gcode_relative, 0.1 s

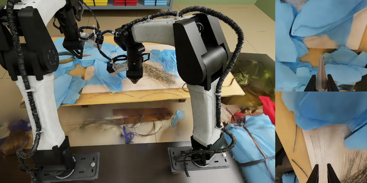R 333 -19 47, -1 -1 -100, 100 -6 -1, 14. L 422 216 126, -2 0 -100, -100 -4 2, 18. Camera -82 12 548, 57 -7 -82, -7 -100 3

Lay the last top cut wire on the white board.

T1 G91 G1 X-8.2 Y7.2 Z1.1 A-0.1 B0.0 C-3.0 S15.2
T2 G91 G1 X0.0 Y0.0 Z0.0 A0.0 B0.0 C0.0 S0.0
